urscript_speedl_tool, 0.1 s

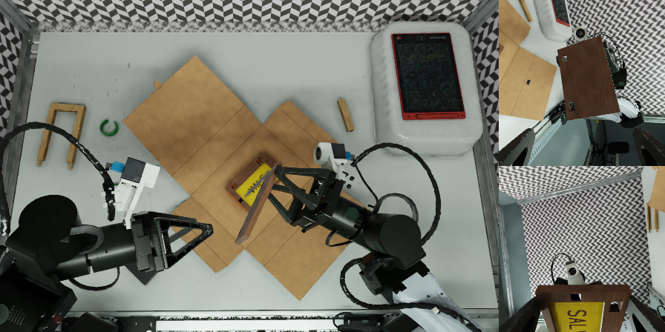R 45 561 116, -89 -14 43, -20 98 -10, 80. L -73 530 43, 92 31 24, 35 -92 -18, 91. Camera 851, 1 97 25, 100 -1 0

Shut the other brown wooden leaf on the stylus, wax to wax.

speedl(in_tool([-0.040, 0.005, -0.003, 0.13, -0.14, -0.18]), a=5) # right
rq_move(74) # right
speedl(in_tool([-0.006, 0.010, 0.028, -0.06, -0.01, -0.01]), a=5) # left
rq_move(0) # left
